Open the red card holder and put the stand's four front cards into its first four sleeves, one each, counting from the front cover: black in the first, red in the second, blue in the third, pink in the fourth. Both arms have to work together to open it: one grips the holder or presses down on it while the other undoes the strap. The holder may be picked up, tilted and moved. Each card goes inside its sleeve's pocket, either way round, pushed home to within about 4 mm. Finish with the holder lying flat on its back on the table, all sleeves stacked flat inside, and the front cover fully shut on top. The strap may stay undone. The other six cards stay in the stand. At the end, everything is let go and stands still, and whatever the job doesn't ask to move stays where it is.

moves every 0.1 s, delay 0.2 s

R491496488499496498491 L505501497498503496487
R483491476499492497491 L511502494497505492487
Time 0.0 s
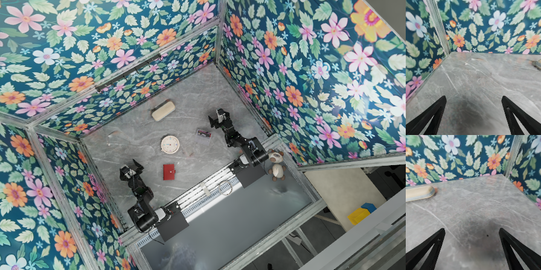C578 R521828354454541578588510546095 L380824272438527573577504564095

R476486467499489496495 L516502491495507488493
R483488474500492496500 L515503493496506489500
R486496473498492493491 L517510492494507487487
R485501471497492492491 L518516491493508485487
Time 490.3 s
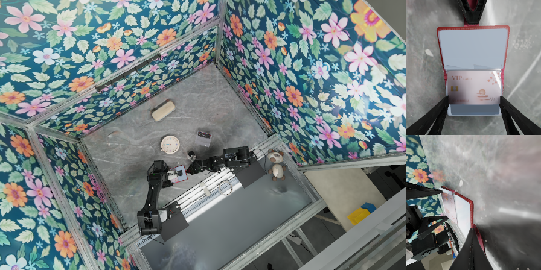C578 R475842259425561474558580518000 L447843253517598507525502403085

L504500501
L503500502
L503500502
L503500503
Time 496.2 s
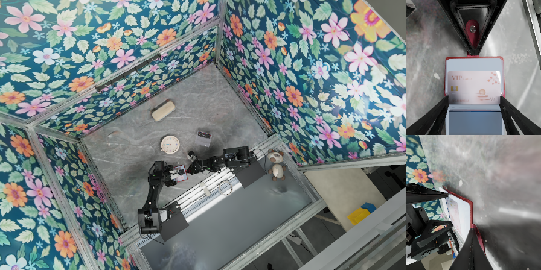C578 R475843259426561474559579518000 L456844256538592513526503403085

R495474500500500505500 L499501499501500493500
R493470500500500507500 L499501499502500491500
R490468500500500508500 L499501501503501491500
R484467499498501514514 L501501502504502488500
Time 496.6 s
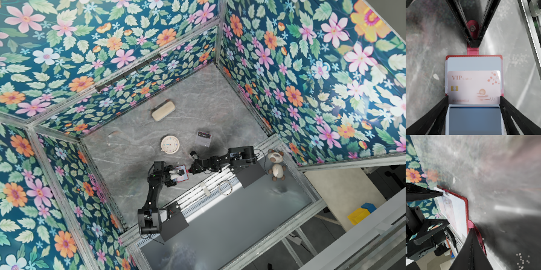C578 R479842260430567474564574518000 L456844255541590513526502404085

R479467499497501520508 L502502503505502484500
R476466498495502525508 L502503503506502479500
R473464497494502528500 L502503503508503476500
R470462497494502530510 L503501503509503475500
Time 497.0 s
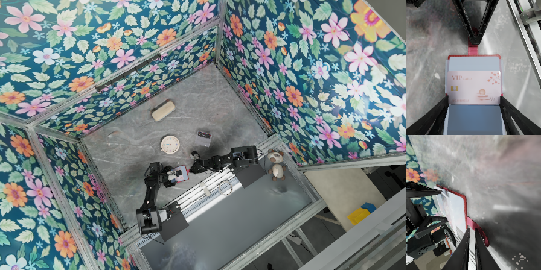C578 R481842260430566474564575518010 L456844255551584516528502404085

R471462497494502530508 L504500503511503474500
R474463497495502526505 L504500502508503481500
R477464498496501521500 L504499501506503488500
R479465499497501517500 L503499500503502494500
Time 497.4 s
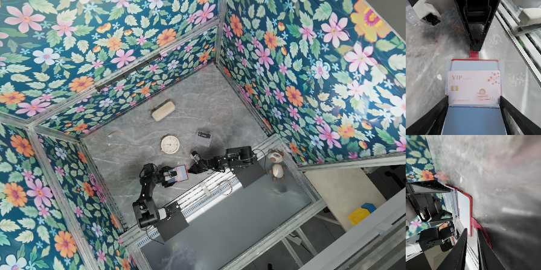C578 R479841259421554473553584514019 L455844256569569521528502404085

R480466499497501516500 L502499500502501496500
R481466498497501516500 L502500500501501496500
R481466498497501515500 L502501500501501496500
R482468499498501514500
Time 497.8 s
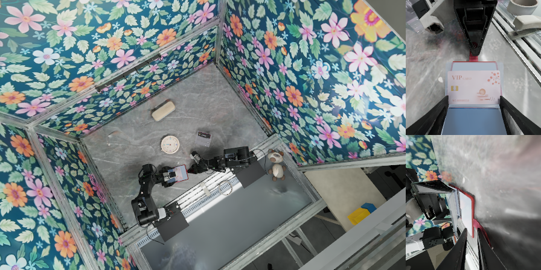C578 R479840259419551473550586513019 L456844256573564523526504404085

R484472499498501513500
R486474499499500511500
R488478499499500510500
R491484500500500507500
